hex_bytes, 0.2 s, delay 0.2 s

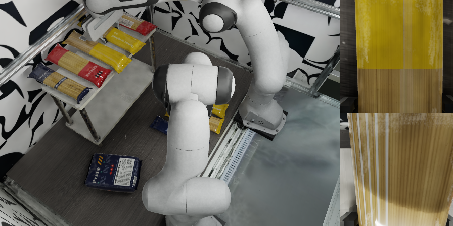R -265 815 909, 22 97 -12, 53 -2 85, 68. L 126 1166 698, 3 100 -1, 38 0 93, 77. Camera 1177, -2 84 54, 100 2 0

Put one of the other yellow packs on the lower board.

7FE7FC7FF80080080002E800800800800800800000
